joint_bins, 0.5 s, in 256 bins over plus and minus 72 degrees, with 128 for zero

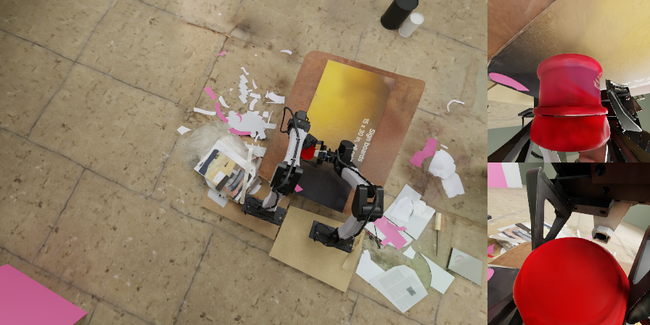R joints 18 119 63 15 -69 -58, 366 95 78, -3 97 -22, 94 10 32, 92. L joints 1 113 95 -79 36 -53, 355 102 117, -7 -58 -81, 84 -47 26, 80. Camera -25 300 1239, 19 7 -98, 35 -94 0

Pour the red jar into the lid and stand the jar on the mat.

128 128 129 127 128 128 181 128 128 128 128 127 128 181
